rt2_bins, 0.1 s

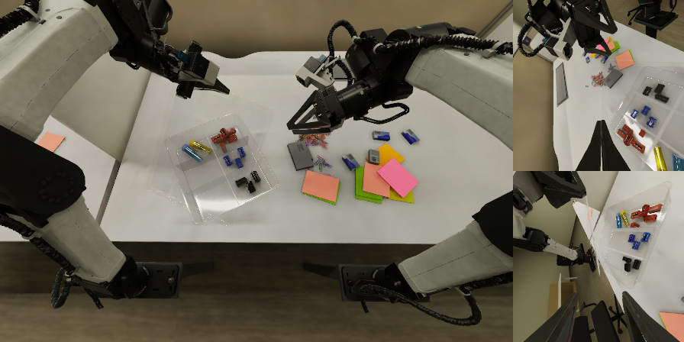R 310 -73 223, -19 88 -44, 42 -33 -84, 59. L 393 83 244, -2 -84 -55, -78 36 -52, 1. Camera 57 5 554, 41 1 -91, 1 -100 -1

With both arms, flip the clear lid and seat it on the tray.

0 128 128 128 128 128 128 92 128 128 128 128 128 127 255
